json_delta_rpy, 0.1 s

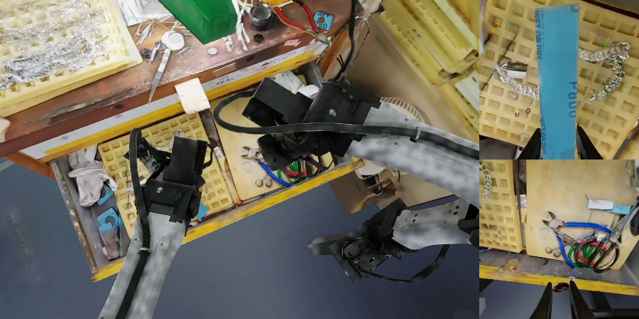R 286 -174 168, 23 2 -97, -7 -100 -4, 16. L 370 37 86, 46 4 -89, 16 -99 4, 33. Camera 158 6 756, 25 -17 -95, -54 -84 1

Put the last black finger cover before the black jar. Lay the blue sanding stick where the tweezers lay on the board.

{"right": {"position": {"x": 8.2, "y": -6.7, "z": 11.1}, "rotation": {"roll": 0.1, "pitch": -1.2, "yaw": 0.8}, "grip": 0.03}, "left": {"position": {"x": -0.5, "y": -11.0, "z": -3.8}, "rotation": {"roll": 0.7, "pitch": 0.0, "yaw": -2.2}, "grip": 0.22}}
